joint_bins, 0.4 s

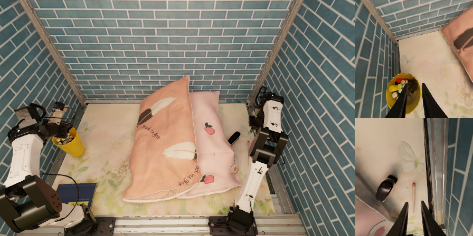R joints -23 136 132 -83 0 -12, 432 -491 101, 4 -2 -100, -20 -98 1, 26. L joints 29 83 74 -38 23 34, 375 438 236, 74 -4 -67, -18 -97 -14, 26. Camera -118 -61 883, 64 -1 -77, -1 -100 0

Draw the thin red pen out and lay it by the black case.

128 128 128 128 127 128 72 127 128 127 130 126 127 71
